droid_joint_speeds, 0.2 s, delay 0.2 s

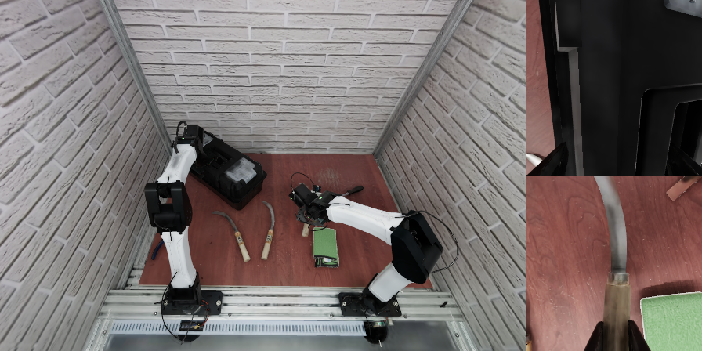R joints 42 95 65 -46 20 54, 296 -123 99, 40 -11 -91, -26 -96 0, 22. L joints 2 120 111 -56 4 -54, 509 312 161, 42 -7 -91, 74 -56 38, 84. Camera -129 75 878, 64 -1 -77, 0 -100 2

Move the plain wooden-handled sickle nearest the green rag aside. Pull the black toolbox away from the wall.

[0.46, -0.12, -0.18, -0.08, 0.08, 0.39, 1.00, -0.17, 0.06, 0.11, -0.06, -0.23, -0.53, 0.51]
